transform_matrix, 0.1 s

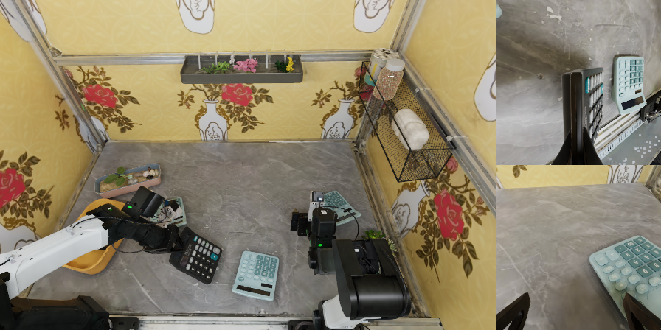R 345 -297 62, 88 1 -48, -1 -100 -4, 93. L 196 100 114, 6 -53 -84, -15 -84 52, 8. Camera -149 -120 859, 67 3 -75, 2 -100 -3
right matrix: 0.476 -0.014 0.879 0.345 -0.045 -0.999 0.009 -0.297 0.878 -0.044 -0.476 0.062; gripper: 0.093
left matrix: 0.987 -0.149 0.064 0.196 -0.092 -0.841 -0.533 0.100 0.133 0.520 -0.844 0.114; gripper: 0.008

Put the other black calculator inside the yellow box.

left matrix: 0.987 -0.140 0.076 0.198 -0.078 -0.841 -0.535 0.101 0.139 0.523 -0.841 0.117; gripper: 0.000
